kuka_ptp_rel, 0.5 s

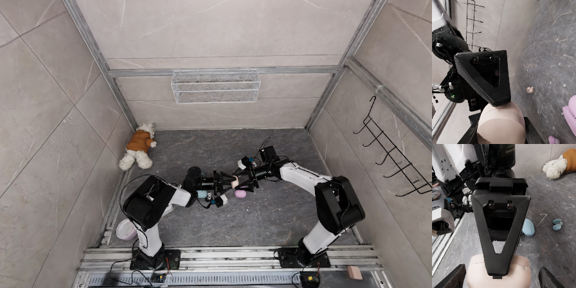R joints 20 98 59 -23 -67 -47, 282 -42 152, -14 93 -33, 97 7 -22, 76. L joints -31 106 36 64 55 82, 277 -25 150, 6 -100 -5, -22 3 -97, 41. Camera -92 46 875, 63 0 -77, -1 -100 -1

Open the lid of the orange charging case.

R: PTP_REL {A1 0.12, A2 -0.08, A3 -0.21, A4 0.19, A5 -0.02, A6 0.29}
R: GRIP(44.8)
L: PTP_REL {A1 0.05, A2 -0.08, A3 -0.01, A4 -0.03, A5 -0.13, A6 -0.06}
L: GRIP(30.4)
